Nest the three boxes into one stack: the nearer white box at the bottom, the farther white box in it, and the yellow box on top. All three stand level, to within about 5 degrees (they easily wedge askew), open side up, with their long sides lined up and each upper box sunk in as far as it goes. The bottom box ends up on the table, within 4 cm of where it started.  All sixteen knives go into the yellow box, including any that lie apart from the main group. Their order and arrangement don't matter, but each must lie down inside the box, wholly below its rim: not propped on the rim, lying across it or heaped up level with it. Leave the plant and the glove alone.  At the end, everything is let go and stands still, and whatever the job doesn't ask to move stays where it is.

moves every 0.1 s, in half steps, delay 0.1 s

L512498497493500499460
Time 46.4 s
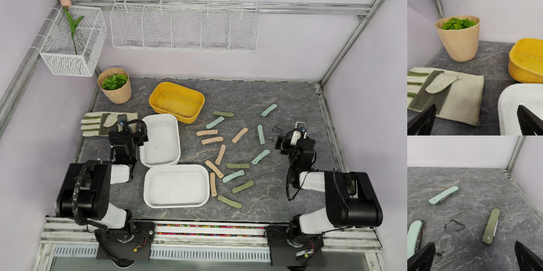C561 R597711370520539590598492482094 L426707375478533592598505521094

L522496496488500499460
L557490490471498496464
L583478489458496496483
L610480479439494493491
L614502459420488494500
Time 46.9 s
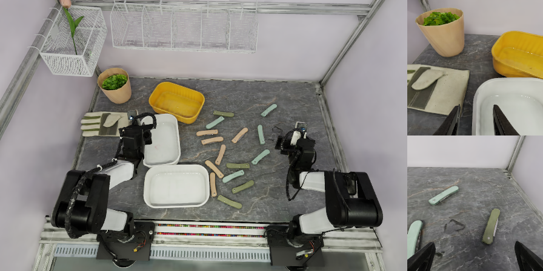C561 R597711370520539590598492482094 L442701376485546588599504515038

L612530438403486497500
L607546422394484501500
L595558415393484504500
L584552411397484507500
L560550416412486506500
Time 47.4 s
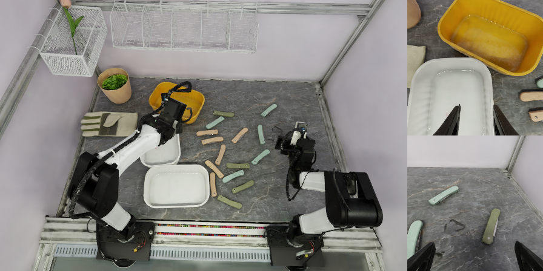C561 R597711370520539590598492482094 L473701374489583554599505512038

L544548426426488507500
L514546436446490508500
L495540452463492506500
L487524464477494507500
L488510475485496505500
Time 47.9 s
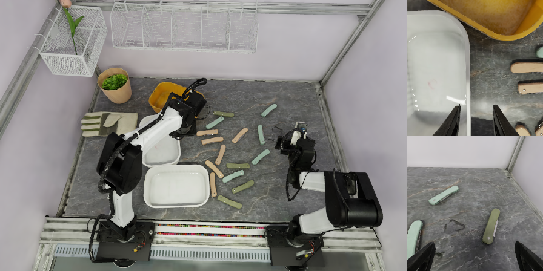C561 R597711370520539590598492482094 L480707367487595528599509514038

L490508483489496505500
L490506487492496506500
L491504491494498505500
L491504491494498505500
L491504491494498505500
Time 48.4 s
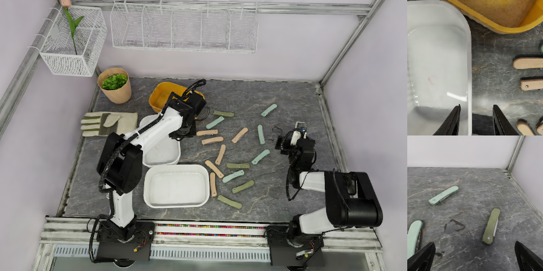C561 R597711370520539590598492482094 L480708366487595527599509514038

L491504491494498505500
L491504491494498505500
L491504491494498505500
L494504492495498504500
L496502495
L496498497
hold
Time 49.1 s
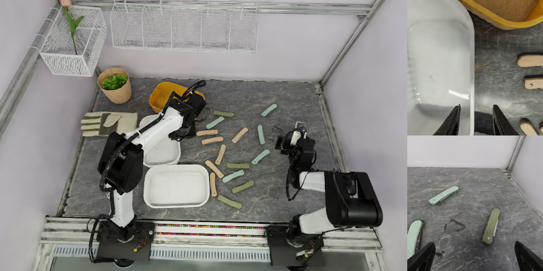C561 R597711370520539590598492482094 L479709365486596524598511515038

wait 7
L494508505
L490518507
L488536512
L485554514
L482566513
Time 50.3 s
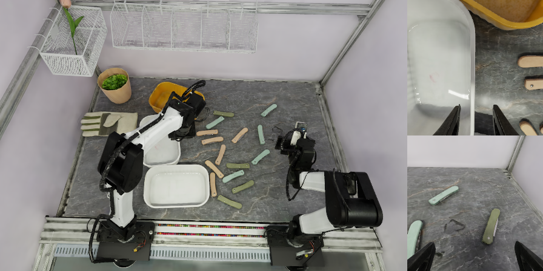C561 R597711370520539590598492482094 L478711366485596524598511516038

L485566514
L491550513
L494536512
L494522507
L495518503
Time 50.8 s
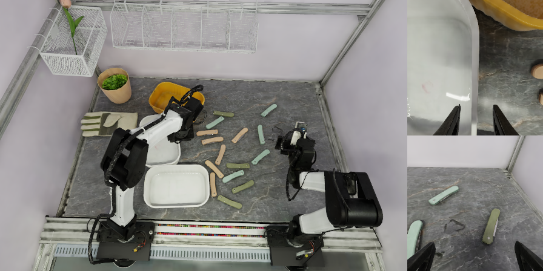C561 R597711370520539590598492482094 L477718368485596524598511516038

L493516499
L492516497
L491516495
L491516495
L491516495
L491516495
L491516495
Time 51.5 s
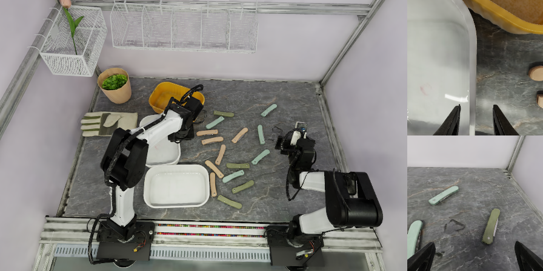C561 R597711370520539590598492482094 L477718368485596525598511516038

L492514497
L496510500
L498504501
hold
hold
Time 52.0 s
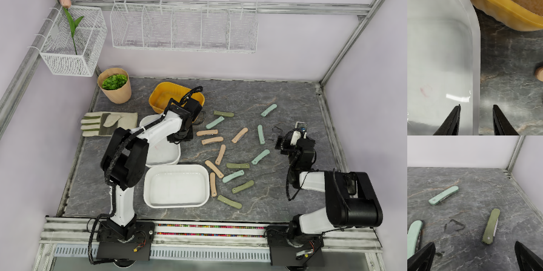C561 R597711370520539590598492482094 L476720368485596524598512515038

hold
L499502498498502501462
L499502498500502500462
L499502498500502500486
L499502498500502500495
L499502498500502500495
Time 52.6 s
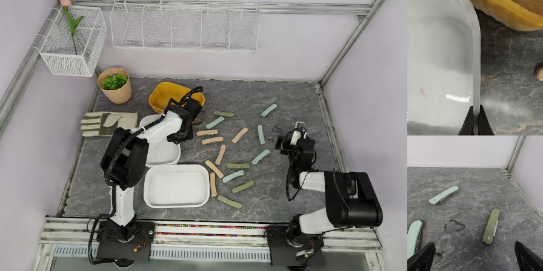C561 R597711370520539590598492482094 L476720368485596524598512515006

L499502498500502500495
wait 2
L499488498
L499476498
L499438489500508500495
L501400484500514500495
L504360454501536497495
L511328430504556494495
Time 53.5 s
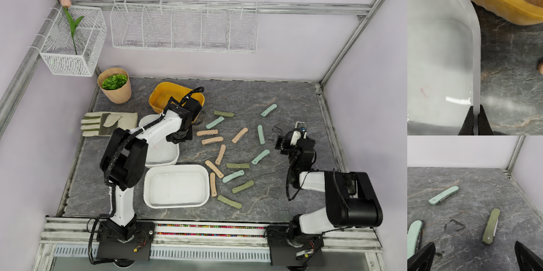C561 R597711370520539590598492482094 L475715366484596522599514508006

L512332399506576493495
L515358373503592496495
L512406353497600499495
L511436346495604503500
L513462341495606503500
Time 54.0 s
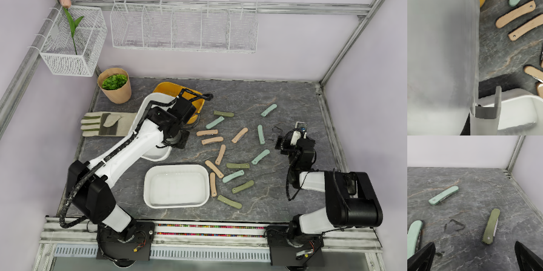C561 R597711370520539590598492482094 L476690344501596529590512457003

L517474339496606500500
L516488337498606496498
L515496340498604496498
L514508352500598496498
L513518363499592494498
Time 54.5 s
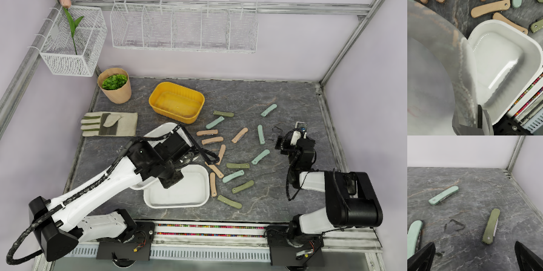C561 R597711370520539590598492482094 L478691312517596521542512410003

L510526391497574495498
L512528413498558492498
L515518448500534491498
L518512474501520488498
L521494492500508487498
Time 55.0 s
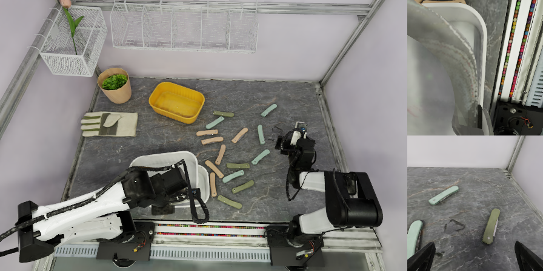C561 R597711370520539590598492482094 L476700296519597512506511401003

L521486497500504487498
L519480498500502487498
L518480496500500487498
L515480495500500487498
L515482495498500487498
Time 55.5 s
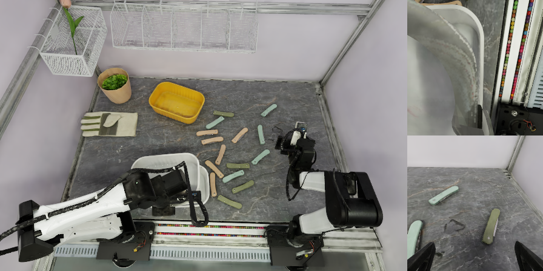C561 R597711370520539590598492482094 L477700296520597512505511401003

L514482496498500487498
L514482496499500489498
L514482496499500489498
L514482496499500489498
L514482496499500489498
L514482496499500489498
L514482496499500489498
L514482496499500489498
L513484498500500491498
L509486500501500493498
L509488500
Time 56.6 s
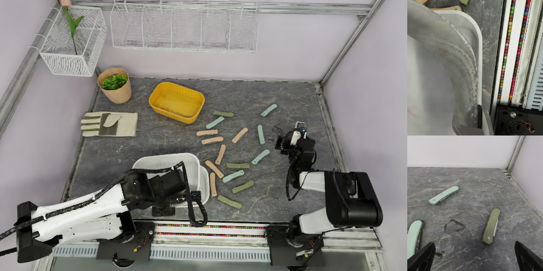C561 R597711370520539590598492482094 L478700295523597512505511401003

L509488500
L509488500
L507488501
L507488501
L507488501
L507490501
L507490501
L507490501
L507490501
L507490501
L505492502
L505492502
L505492502
L505492502
L505492502
L505492502
L504494500
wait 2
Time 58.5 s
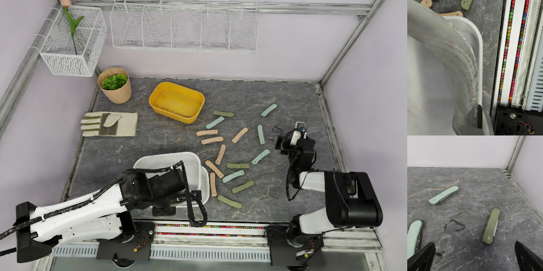C561 R597711370520539590598492482094 L479698296525596512505511401003

hold
L498494510
L498488519499500503498
L491486551499500507498
L482492579499502512498
L474512608498506519498
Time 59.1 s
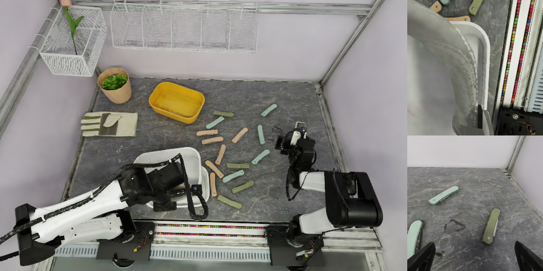C561 R597711370520539590598492482094 L479695303525596514510511401003

L470526618497512521498
L473542621497518521498
L479552623500520518498
L482562621501520515498
L483568623501516515498
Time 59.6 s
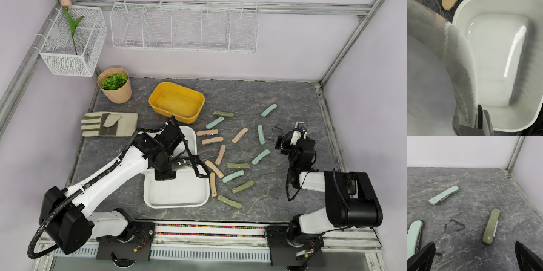C561 R597711370520539590598492482094 L473703328512599510509509401003

L483578614502514514498
L483586603504512514498
L484588574503510512498
L486588555504508509498
L489578534503508507498
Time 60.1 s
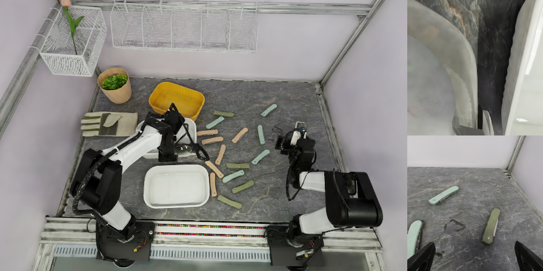C561 R597711370520539590598492482094 L471719346505599510505509401003

L488574517503506505498
L485564501498504505498
L483552493496502506498
L483536493496502506498
L481530489494502507498
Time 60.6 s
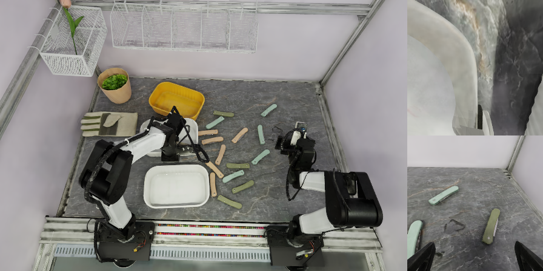C561 R597711370520539590598492482094 L472726350506599514503513401003

L480528485492500506498
L480528481490500507498
L479528479490500507498
L479528479490500507498
L479528479490500507498
L479528479488500508498
L478528477488500508498
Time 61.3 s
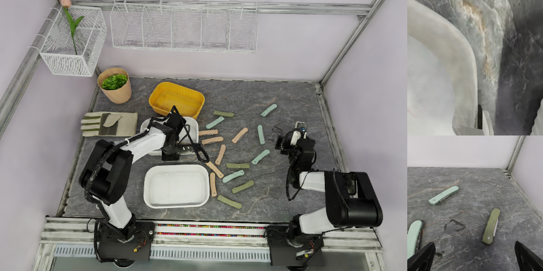C561 R597711370520539590598492482094 L472727351506599515503514401003

L482524480490502507498
L484518481492502506498
L485516483492502506498
L485516483492502506498
L485516483492502506498
L485516483492500506498
L485516483492500506498
L485516483492500506498
L485516483492500506498
L485516483492500506498
L486516485494500505498
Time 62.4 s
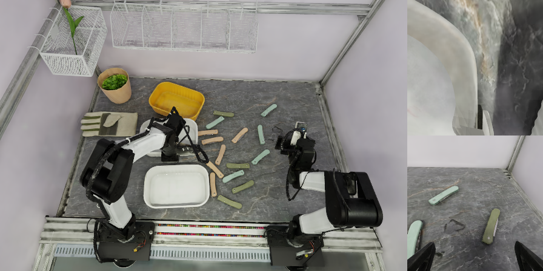C561 R597711370520539590598492482094 L471728350505599513503513401003

L488512488495500504498
L494508492
L497506493
L498506492
L498506492
L498506492
L498506492
L499506494
L499504494
L499504494
L499504494
L499504494
L499504494
L499492494497500499536
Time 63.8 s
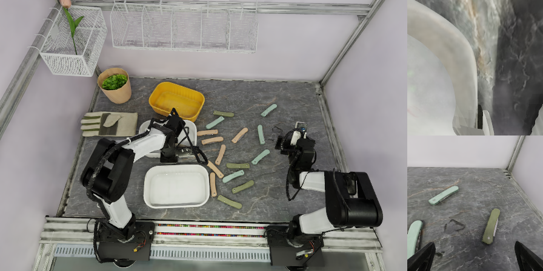C561 R597711370520539590598492482094 L470729349503599513502512401003

L499478494497500499536
L497442495496500497524
L496404497
L489366501504502489500
L479346499508504485500
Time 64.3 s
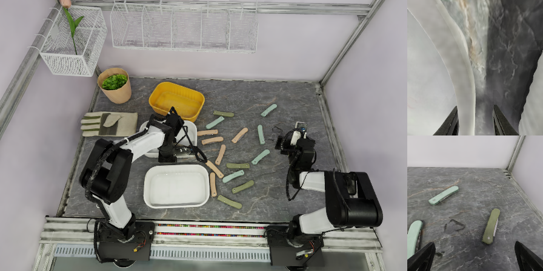C561 R597711370520539590598492482094 L468722348503600509503509400038

L467370487505506482500
L460404477500508482500
L476452478497508488500
L496480486498508492500
L511488495501508493500
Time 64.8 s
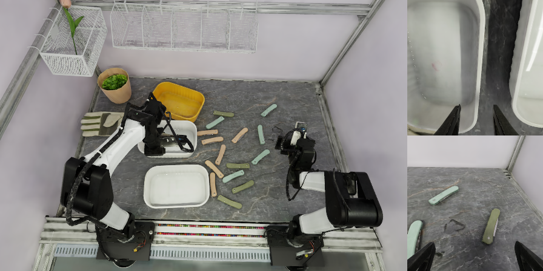C561 R597711370520539590598492482094 L460707347510599510505509401038

L513488498504506494500
L513488498504506494500
L513488498505506496500
L511486499505504496500
L512486501505504496500
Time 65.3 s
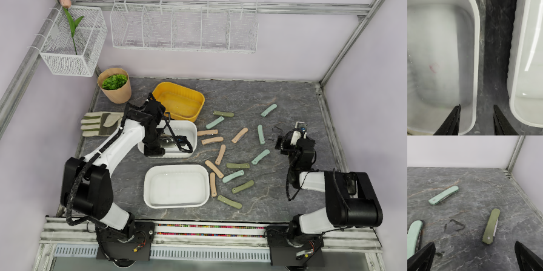C561 R597711370520539590598492482094 L461707347511599509503508400038

L510486502505504496500
L510486502505504496500
L510486502505504496500
L512486501505504496500
L510486502505504497500
L507486501505502497500
L507486501
L509498505505502497500
L512510506505502497500
L517532507505504497500
L520550510505504497500
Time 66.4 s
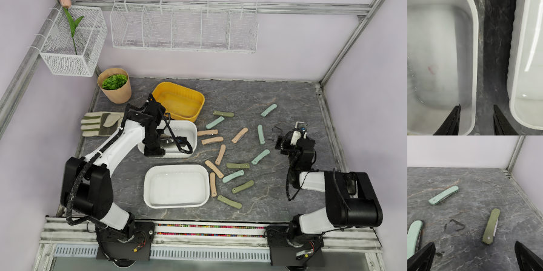C561 R597711370520539590598492482094 L461710346512599509503509400038

L522558514505506497500
L522558518505504497500
L521540521507504497500
L519524522509504496500
L518508518507502497500
